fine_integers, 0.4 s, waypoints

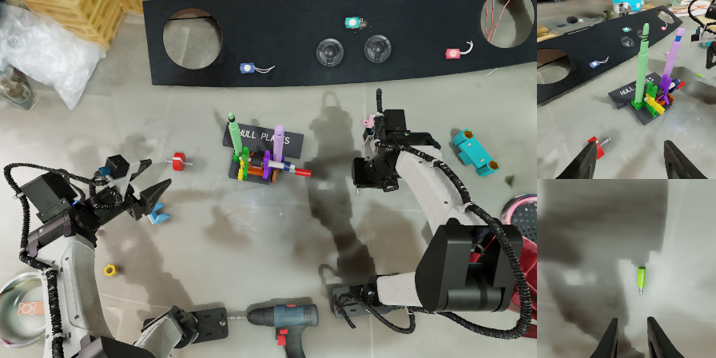R 286 -260 74, 6 7 -100, -17 -98 -8, 26. L 327 220 225, 58 -74 -34, -79 -61 -1, 60. Camera 87 17 829, 30 -5 -95, -15 -99 0
28647,-25998,7422,-30539,2607,-836,2575,32741,21984,22480,20022,-9871,14067,5963

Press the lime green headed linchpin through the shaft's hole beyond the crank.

27831,-26707,6519,-31212,3010,116,2506,32766,21929,22431,20038,-9795,14016,6012
